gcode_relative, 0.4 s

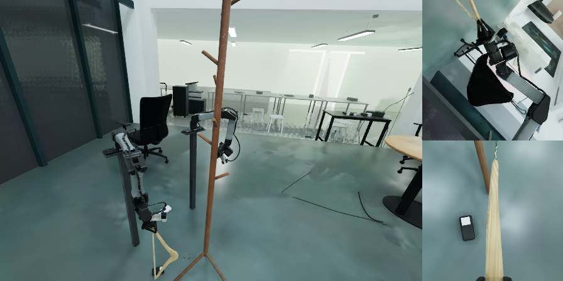R 377 -311 473, 34 26 -90, 76 -65 10, 12. L 269 298 703, 24 -92 -32, 71 -5 70, 59. Camera 1148 -680 1417, -63 67 -38, 71 70 5

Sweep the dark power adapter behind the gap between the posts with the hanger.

T1 G91 G1 X-1.5 Y0.3 Z-0.1 A0.0 B0.2 C0.2 S0.0
T2 G91 G1 X0.0 Y0.0 Z0.0 A0.0 B0.0 C0.0 S60.3
